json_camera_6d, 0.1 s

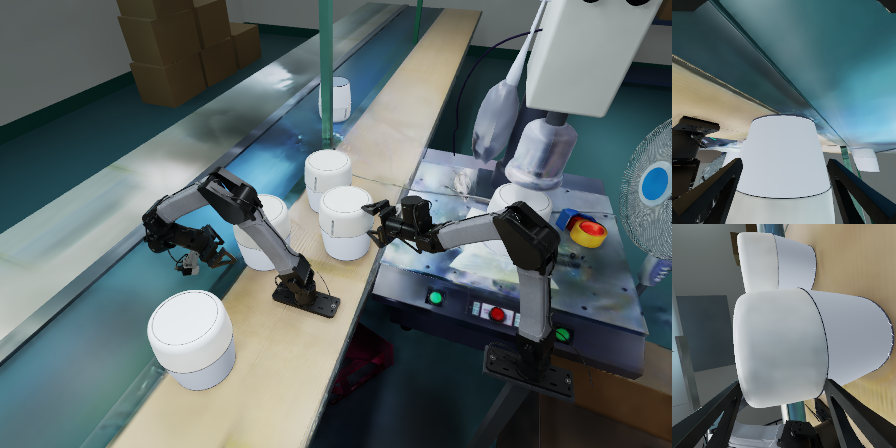R 100 -12 1148, -69 -20 69, 22 86 47, 87. L -346 85 1165, 54 33 78, -55 -56 62, 92. Camera 910, 0 -76 -65
{"right": {"position": [0.100, -0.012, 1.148], "rotation": [0.686, -0.475, 0.551, 0.218, 0.856, 0.468], "gripper": 0.087}, "left": {"position": [-0.346, 0.085, 1.165], "rotation": [-0.633, 0.765, 0.119, -0.555, -0.555, 0.620], "gripper": 0.092}}

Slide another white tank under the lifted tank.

{"right": {"position": [0.103, -0.036, 1.124], "rotation": [0.686, -0.477, 0.550, 0.192, 0.847, 0.495], "gripper": 0.077}, "left": {"position": [-0.341, 0.084, 1.163], "rotation": [-0.618, 0.776, 0.125, -0.554, -0.543, 0.631], "gripper": 0.092}}
